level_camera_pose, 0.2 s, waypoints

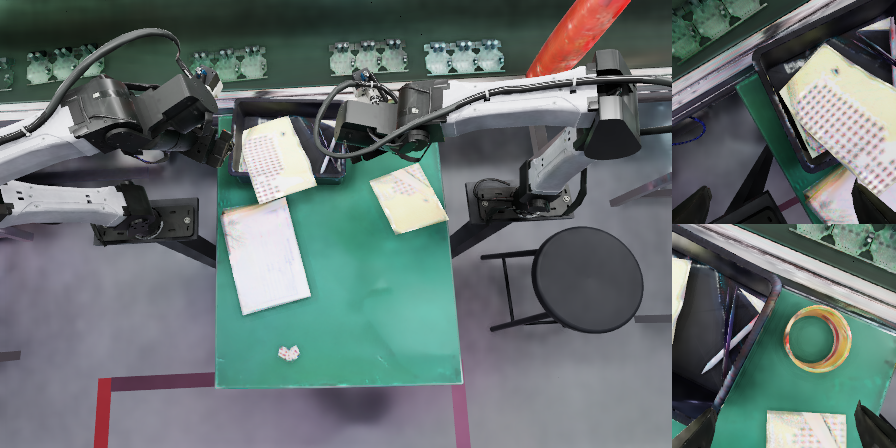R 63 769 364, -17 88 45, 91 -4 42, 91. L -247 728 340, 18 91 37, 89 1 -45, 91. Camera 889, -1 97 23, 100 1 0
R516692341483588545591496542091 L438682335518591537589501455091

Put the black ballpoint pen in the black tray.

R516690342481586548592498540092 L438682335518591538589501455092
